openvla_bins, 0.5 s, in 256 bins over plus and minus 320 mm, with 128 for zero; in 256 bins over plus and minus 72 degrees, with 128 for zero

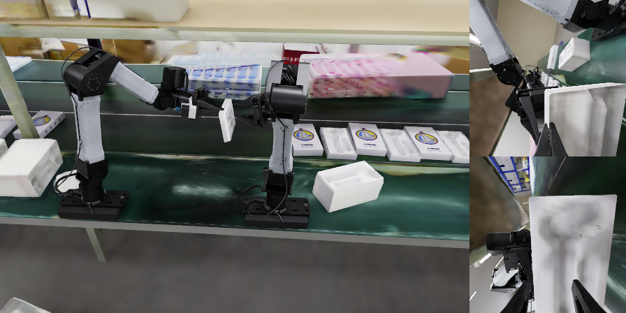R 15 -155 1098, -93 0 36, 15 90 40, 46. L -48 -153 1057, 93 29 -24, -16 89 44, 2. Camera 710, 0 -81 -59

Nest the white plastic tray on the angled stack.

122 129 129 128 128 128 127 128 128 128 128 128 128 0
